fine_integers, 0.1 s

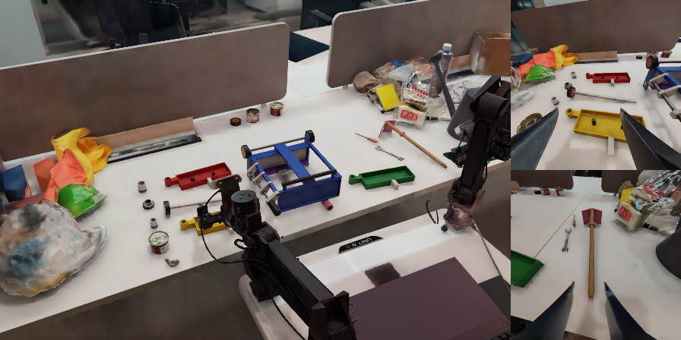R 224 -474 63, 84 19 -51, 22 -97 -1, 40. L 239 338 120, 96 13 -24, 12 -99 -6, 88. Camera -663 619 930, 73 -32 -60, -40 -92 0
22437,-47395,6306,-26175,-2906,-14902,4021,23945,33815,12014,-23742,-844,-18572,8780

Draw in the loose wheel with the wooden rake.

23683,-47174,4372,-26115,-2925,-14878,3938,23945,33815,12017,-23741,-844,-18572,8780
